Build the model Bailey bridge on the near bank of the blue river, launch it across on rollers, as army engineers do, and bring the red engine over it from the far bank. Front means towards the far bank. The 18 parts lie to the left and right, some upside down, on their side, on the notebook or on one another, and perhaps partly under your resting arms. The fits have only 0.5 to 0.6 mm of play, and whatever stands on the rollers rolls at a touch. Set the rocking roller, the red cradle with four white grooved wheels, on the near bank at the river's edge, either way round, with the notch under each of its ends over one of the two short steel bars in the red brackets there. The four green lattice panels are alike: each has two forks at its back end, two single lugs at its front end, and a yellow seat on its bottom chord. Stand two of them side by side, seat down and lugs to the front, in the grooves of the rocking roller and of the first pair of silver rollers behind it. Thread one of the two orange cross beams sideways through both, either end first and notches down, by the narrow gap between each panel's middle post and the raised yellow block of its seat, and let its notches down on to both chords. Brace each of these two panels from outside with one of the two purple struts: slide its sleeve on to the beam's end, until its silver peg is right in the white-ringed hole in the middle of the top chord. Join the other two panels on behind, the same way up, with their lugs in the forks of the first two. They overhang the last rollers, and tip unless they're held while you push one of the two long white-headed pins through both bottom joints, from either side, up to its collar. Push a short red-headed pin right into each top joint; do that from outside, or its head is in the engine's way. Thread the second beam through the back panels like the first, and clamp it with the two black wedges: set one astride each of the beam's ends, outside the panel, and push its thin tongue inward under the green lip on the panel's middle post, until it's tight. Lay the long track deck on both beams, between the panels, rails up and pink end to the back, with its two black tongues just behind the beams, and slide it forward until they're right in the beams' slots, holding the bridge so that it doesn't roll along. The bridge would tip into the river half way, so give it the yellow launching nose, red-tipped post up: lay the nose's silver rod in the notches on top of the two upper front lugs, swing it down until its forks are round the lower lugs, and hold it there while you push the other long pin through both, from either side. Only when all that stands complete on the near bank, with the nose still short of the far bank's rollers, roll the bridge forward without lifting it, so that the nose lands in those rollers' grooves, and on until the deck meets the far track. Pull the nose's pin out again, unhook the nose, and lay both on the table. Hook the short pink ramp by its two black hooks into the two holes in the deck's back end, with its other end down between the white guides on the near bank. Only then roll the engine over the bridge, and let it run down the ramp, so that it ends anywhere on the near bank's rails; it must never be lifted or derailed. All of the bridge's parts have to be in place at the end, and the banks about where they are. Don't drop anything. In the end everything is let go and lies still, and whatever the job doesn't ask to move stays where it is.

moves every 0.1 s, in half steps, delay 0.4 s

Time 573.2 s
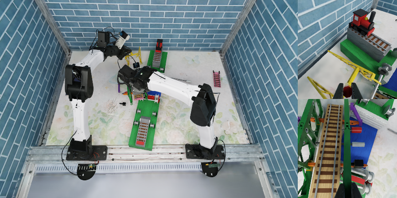C560 R498680370507585553596481518011 L478681438573545551559496419013

L456454486491498511490
L433444484492496512490
L419446480493496514490
L439472479494498511490
L439494476491500511490
